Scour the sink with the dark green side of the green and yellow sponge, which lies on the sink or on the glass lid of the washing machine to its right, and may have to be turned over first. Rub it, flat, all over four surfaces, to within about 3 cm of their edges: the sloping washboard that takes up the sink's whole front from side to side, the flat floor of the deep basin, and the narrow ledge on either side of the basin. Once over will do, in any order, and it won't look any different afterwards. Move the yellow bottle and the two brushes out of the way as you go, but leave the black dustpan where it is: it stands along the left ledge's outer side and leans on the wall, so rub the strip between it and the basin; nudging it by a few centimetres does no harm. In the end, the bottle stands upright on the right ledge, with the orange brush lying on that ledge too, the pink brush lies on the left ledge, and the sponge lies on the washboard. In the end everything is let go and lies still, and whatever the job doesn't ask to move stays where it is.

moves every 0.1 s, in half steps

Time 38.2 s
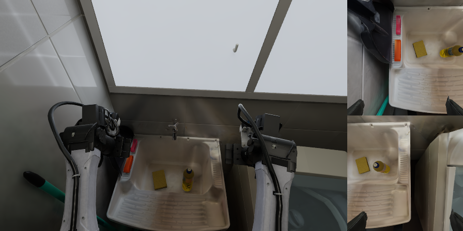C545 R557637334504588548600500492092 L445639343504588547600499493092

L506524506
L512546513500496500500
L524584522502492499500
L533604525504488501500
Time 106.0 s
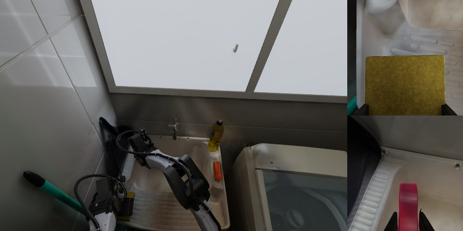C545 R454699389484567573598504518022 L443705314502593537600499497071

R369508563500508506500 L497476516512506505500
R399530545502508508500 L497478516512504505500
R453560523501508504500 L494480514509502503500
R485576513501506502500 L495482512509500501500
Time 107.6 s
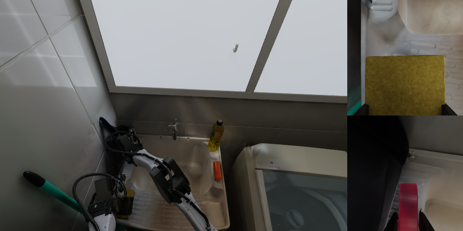C545 R440712397484566573599506516022 L443702316502591541600500494071

hold
hold
hold
hold
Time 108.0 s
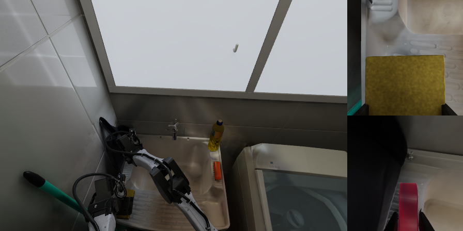C545 R440712397485566573599506515022 L443702316502591541600500494071

R496500501500498500521
R494500500500498500521
R494496500501498502512
R492488502
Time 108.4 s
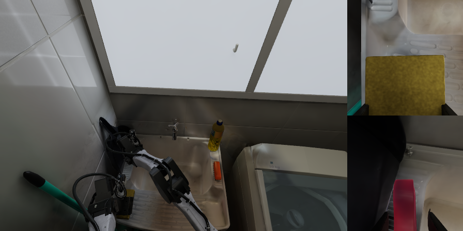C545 R441715396486567573599505515042 L443702316502591541600500494071

R486460496
R479436488
R486406481504500507500
R491376478509500514500
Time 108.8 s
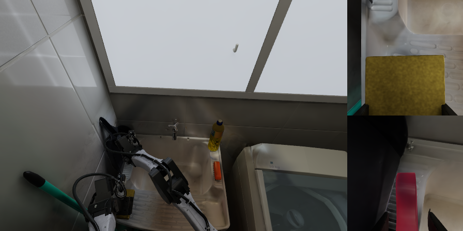C545 R440714394487569571599504515042 L443702316502591541600500494071

R517346476509500522500
R546326475510500530500
R576330469509498527500 L516510516
R609350465506498519500 L534520533
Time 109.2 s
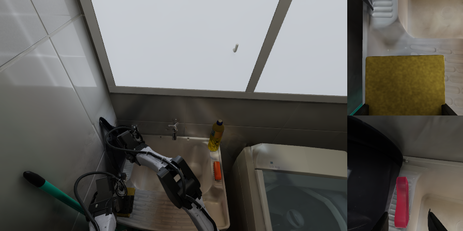C545 R448694389481565573598513514042 L444701319502589545600502492071

R627370464504498511500 L566544555495500497500
R628378459502496508500 L583570562486496496500
R624380456502492506500 L594588562482490495500
R625382452503492503500 L590588564483486499500
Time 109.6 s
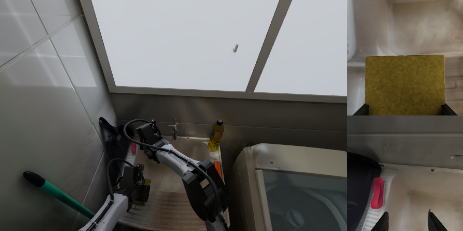C545 R470677384482565574598516511042 L460711334507590543599499485071

R625382452503490503500 L590576576490486501500
R625388450503490503500 L591570586494488502500
R623392450505488503500 L590574585494490502500
R621396451505488503500 L589578583492492502500
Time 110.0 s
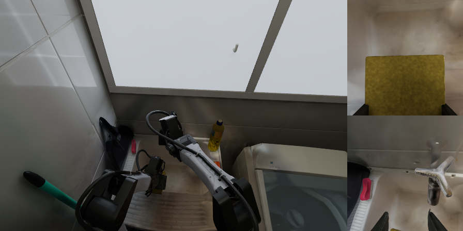C545 R493660379482565574598516509042 L478722351507591541599498486071

R616402450503486503500 L591580582494494502500
R612404449503486503500 L593582581497496503500
R585416458505484503500 L593590575497498503500
R559416468512484505500 L594596571497500505500
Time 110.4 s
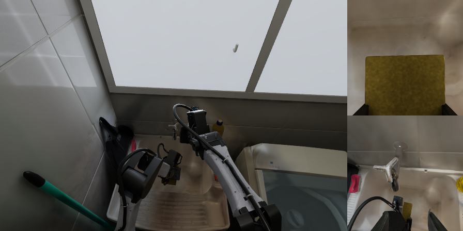C545 R514650373484568572598516507042 L496735367508591541599498485071

R522430478514482504500 L592602565497502505500
R502446480512484505500 L591606561500502506500
R491458484509486503500 L592610557498502507500
R493460485509490503500 L590616551496504508500
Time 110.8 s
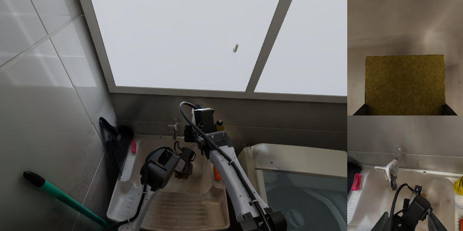C545 R516647372481567572598517511042 L515750382510590542598498482071

R496460487509492503500 L583610543496504508500
R496460487509492503500 L576604534498502507500
R498464488509494503500 L542590514498500507500
R500476494507496502500 L514582498496500508500
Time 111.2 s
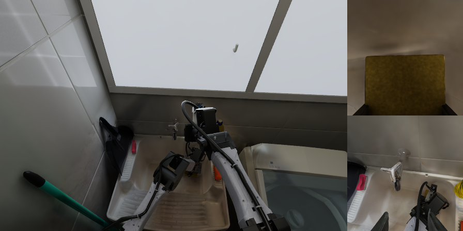C545 R515643371478564574597517515042 L529763390511589544598497480071

R499492498 L489576485495498510500
R500502500 L482574483495498510500
R501504502 L476568476494498508500
R501504502 L473562475494500508500
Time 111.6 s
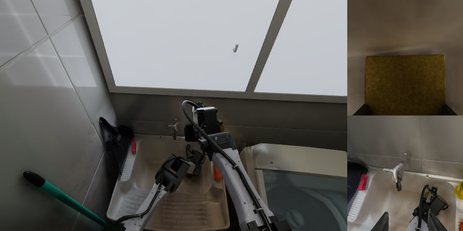C545 R515642370477563574597518516042 L529771390510590543598498480071

R501504502 L471556476496500508500
L468558472494500508500
R501504502 L467554469492500509500
L468552464491500511500
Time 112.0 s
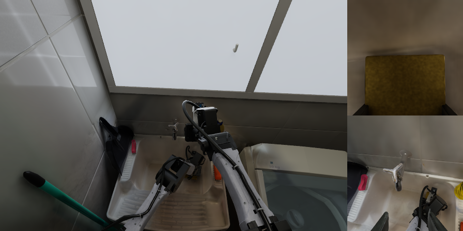C545 R515642370477563574597518516042 L529772391511588545598497480071

L469548464491500511500
L468548464491500511500
L466548465491500511500
L466548465491500511500
L471544467490500509500
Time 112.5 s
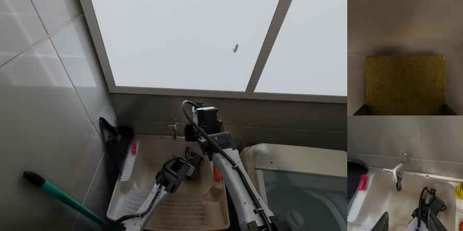C545 R515642370477563574597518516042 L527775389510589544598499480071

L480530477494500506500
L489516485495500504500
L489516487495500504500
L492514488
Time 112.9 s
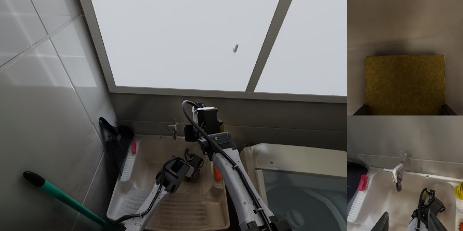C545 R515642371477563574597518516042 L526777388509590543598500481071

L492512488
L493512490
L493510490
L495508491
L496508493
L496508493
L496508493
L496506495
L496506495
L498506494
L473508494498496507500
L450508495497492511500
L427506496499490511500
L405502499499486511500
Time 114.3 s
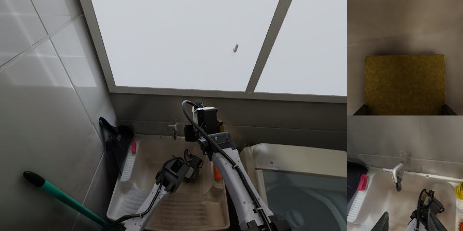C545 R515642371477563574597518516042 L525777386508590544598500481071

L385502503497482511500
L373504511497480511500
L369500517500480513500
L361500519500476513500
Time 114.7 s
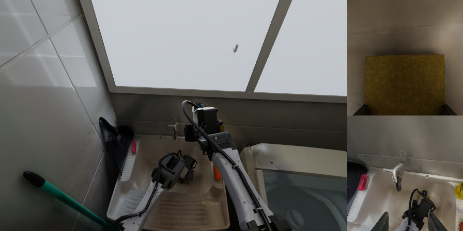C545 R515642371477563574597518516042 L515777385507590543599499484071

L358498522502474512500
L356496523502474512500
L356494523502476512500
L356492523502478514500
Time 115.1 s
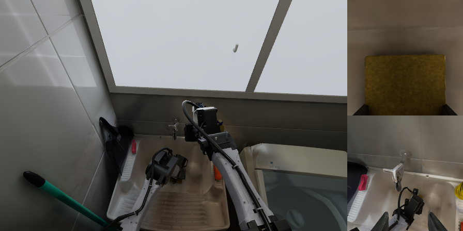C545 R515642371477563574597518516042 L502777386506590542599499489071

L356490523502480514500
L358488522502482514500
L358486522504482511500
L361484524504484513500
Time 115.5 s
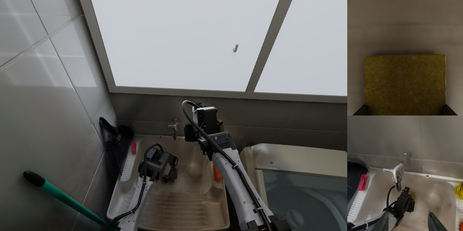C545 R515642371477563574597518516042 L489777386505591541600499491071

L361482524504484513500
L363480525505486515500
L362478527507484515500
L362476527507484515500
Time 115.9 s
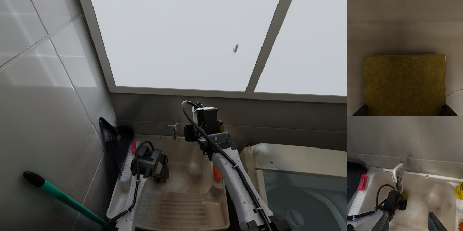C545 R515642371477563574597518516042 L476777387504591540600499491071

L386478511503488510500
L408478496498492507500
L441476475499494504500
L469476462500496500500
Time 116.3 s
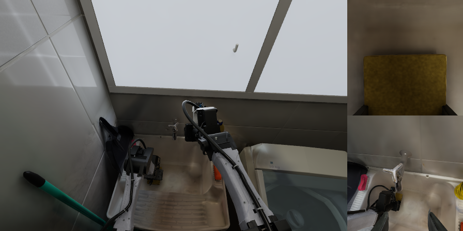C545 R515642371477563574597518516042 L467777382503592538600500492071

L485476452
L494476447
L518474465507502496500
L544472486512506490500
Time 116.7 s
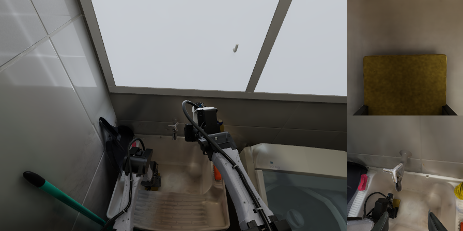C545 R515642371477563574597518516042 L465777372503592538600500493071

L567470512512508486500
L586468527513512481500
L606466535513512481500
L625466536510510480500
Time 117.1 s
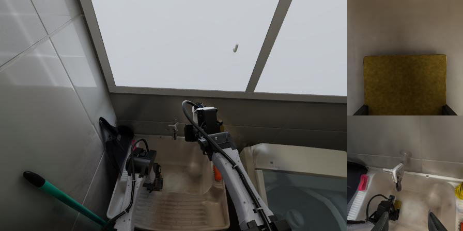C545 R515642371477563574597518516042 L468777370500592539600503492071

L639464535510510478500
L651462540509510474500
L639460540509512468500
L651458538509516463500
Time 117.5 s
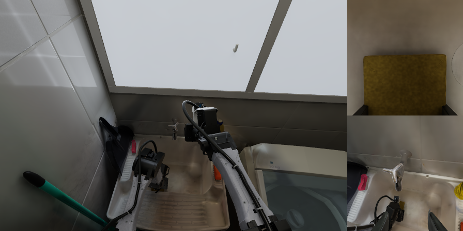C545 R515642371477563574597518516042 L475777370494592539600508496071

L636458536510518465500
L649456534508518466500
L639454533508518466500
L649452534508518466500
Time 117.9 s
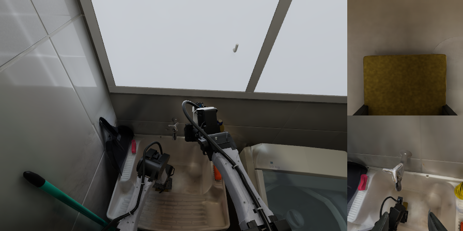C545 R515642371477563574597518516042 L481776369495592538600508496071

L636452536508520466500
L649450538510518465500
L632450538511518467500
L632450540512514471500
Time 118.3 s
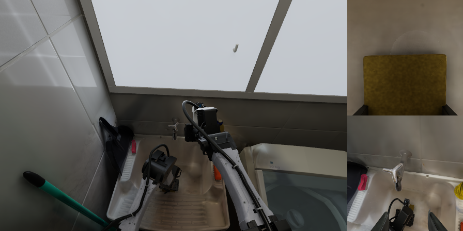C545 R515642371477563574597518516042 L493776367502593536600502490071

L624454546514508477500
L630452551514504479500
L634454550517504480500
L635454547517502480500
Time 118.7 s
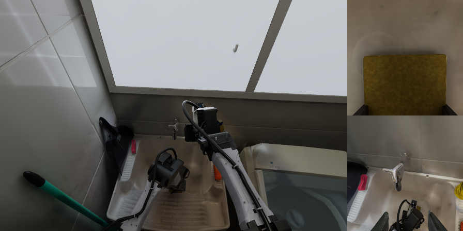C545 R515642371477563574597518516042 L504777366504594535599500489071

L634454545515502482500
L638454544515502481500
L645452540516504478500
L629454536513506475500
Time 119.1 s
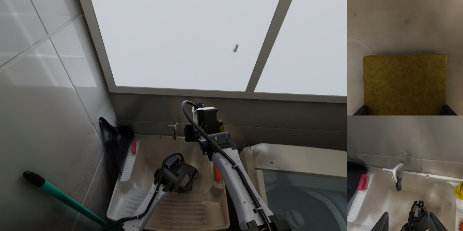C545 R515642371477563574597518516042 L514777367501593537600503491071

L624454532511508475500
L612456534512504477500
L610456536512504477500
L610452534514506477500
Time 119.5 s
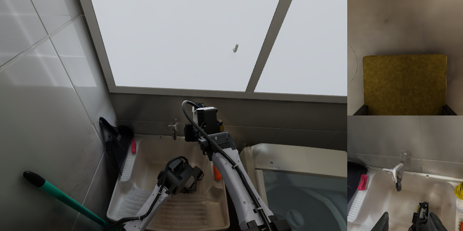C545 R515642371477563574597518516042 L519777367498593537600505492071

L600450535513506475500
L589448536511506475500
L579450538512504477500
L572450540512502479500
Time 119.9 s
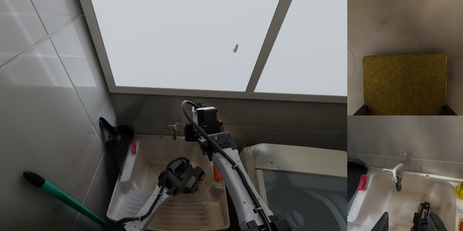C545 R515642371477563574597518516042 L520777367498593537600506492071

L565450540512502479500
L560450542513500481500
L560450542512500484500
L560450542513500483500
L560452542513502481500
